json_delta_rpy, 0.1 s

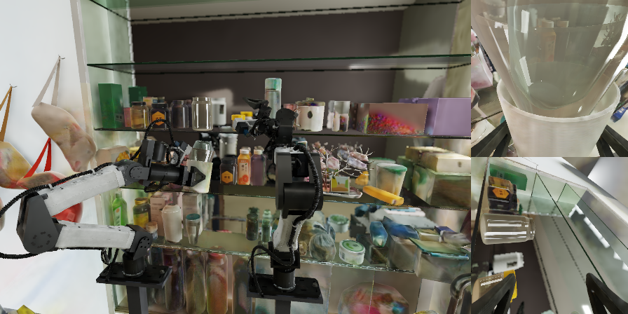R 239 -84 609, 40 79 46, -39 -31 87, 82. L 201 89 377, 79 -55 -27, -55 -83 7, 91. Camera -650 -167 637, 97 12 -21, 12 -99 0

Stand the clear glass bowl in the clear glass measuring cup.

{"right": {"position": {"x": 2.3, "y": -0.8, "z": 1.5}, "rotation": {"roll": 2.1, "pitch": 3.2, "yaw": -0.6}}, "left": {"position": {"x": 3.2, "y": 4.9, "z": -5.0}, "rotation": {"roll": -0.5, "pitch": -1.8, "yaw": 2.8}, "grip": 0.80}}
